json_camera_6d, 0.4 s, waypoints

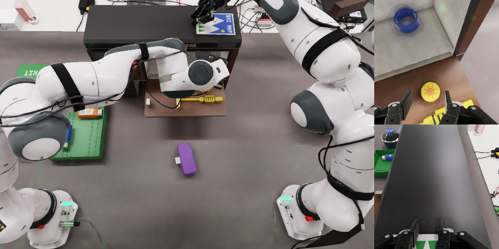R 30 -412 869, -65 31 69, -1 -92 39, 32. L 83 -177 967, 13 -9 99, 95 30 -10, 53. Camera 1049, 3 -39 -92
{"right": {"position": [0.030, -0.412, 0.869], "rotation": [-0.758, -0.247, -0.603, -0.015, -0.919, 0.395], "gripper": 0.032}, "left": {"position": [0.083, -0.177, 0.967], "rotation": [0.285, -0.950, -0.125, 0.950, 0.297, -0.099], "gripper": 0.053}}

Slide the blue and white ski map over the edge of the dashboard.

{"right": {"position": [0.063, -0.402, 0.872], "rotation": [-0.760, -0.231, -0.607, -0.032, -0.920, 0.391], "gripper": 0.032}, "left": {"position": [0.089, -0.182, 0.982], "rotation": [0.285, -0.950, -0.125, 0.949, 0.298, -0.099], "gripper": 0.054}}
